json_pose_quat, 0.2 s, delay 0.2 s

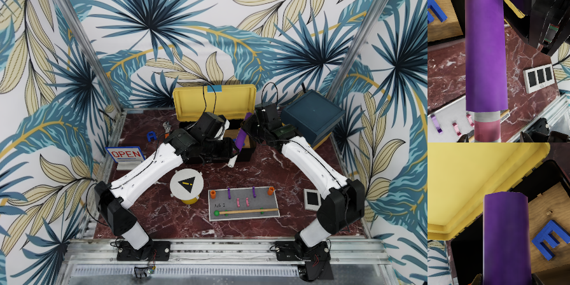R 415 -99 255, 67 36 -65, -29 -68 -67, 34. L 281 -39 282, 27 -64 -72, -28 -76 58, 37. Camera -146 11 974, 56 2 -83, 0 -100 -2
{"right": {"position": [0.415, -0.099, 0.255], "rotation": [0.297, -0.868, 0.270, -0.293], "gripper": 0.034}, "left": {"position": [0.281, -0.039, 0.282], "rotation": [0.331, 0.922, -0.090, 0.178], "gripper": 0.037}}

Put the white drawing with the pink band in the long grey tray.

{"right": {"gripper": 0.023}, "left": {"position": [0.282, -0.043, 0.265], "rotation": [0.316, 0.930, -0.086, 0.169]}}
